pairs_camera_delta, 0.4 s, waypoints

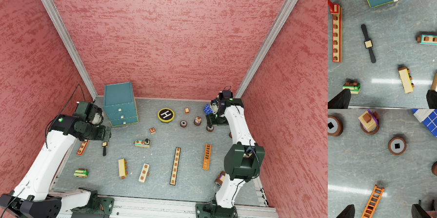R 291 86 854, -2 44 90, 99 -9 7, 71. L -311 128 718, 1 32 95, 100 5 -2, 94. Camera 896, 1 -64 -77

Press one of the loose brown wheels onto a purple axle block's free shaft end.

R: position x=+34 y=+2 z=+107 rotation rx=-2.7 ry=-3.9 rz=-5.0 grip=-1 | L: position x=+0 y=+0 z=+0 rotation rx=+0.1 ry=+0.0 rz=+0.0
